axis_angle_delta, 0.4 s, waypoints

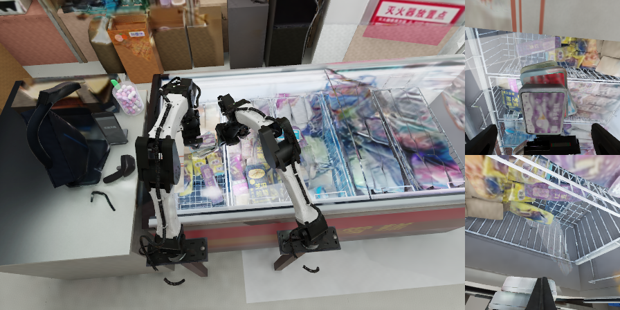R 424 55 3, -6 43 -90, -92 -37 -12, 0. L 397 147 123, 4 -8 -100, 100 9 3, 94. Camera -165 35 956, 49 -3 -87, -8 -100 -2

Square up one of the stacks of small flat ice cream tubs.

right position: -0.4 0.2 0.2; rotation: -0.05 0.70 -0.71 2.5
left position: 0.0 0.0 0.0
